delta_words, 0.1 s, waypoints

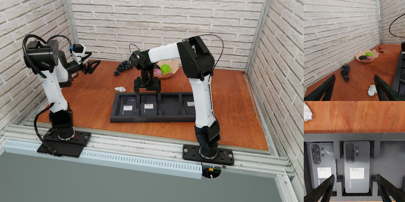R -22 609 900, -1 95 32, 100 0 1, 81. L -298 474 1022, 73 -10 68, 68 24 -70, 76. Camera 701, 0 59 81, 100 0 0

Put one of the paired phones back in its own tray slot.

R right 2 down 26 near 6 tipnear 4 tipright 2 close 1 L right 0 tipaway 0 open 1
